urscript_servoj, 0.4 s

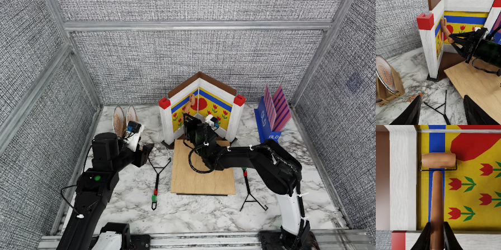R joints 46 120 70 50 23 89, 456 66 215, 93 38 1, 1 0 -100, 18. L joints -5 47 44 -24 22 11, 284 216 266, 79 -45 -42, -50 -87 -1, 56. Camera -151 66 873, 65 -1 -76, -2 -100 0
servoj([0.8019, 2.0875, 1.2272, 0.8646, 0.4095, 1.5613]) # right
rq_move(207) # right
servoj([-0.0872, 0.8178, 0.7690, -0.4258, 0.3855, 0.1927]) # left
rq_move(104) # left

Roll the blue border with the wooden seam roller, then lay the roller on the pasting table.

servoj([0.7423, 2.1272, 1.2879, 0.8428, 0.3624, 1.5431]) # right
rq_move(245) # right
rq_move(105) # left
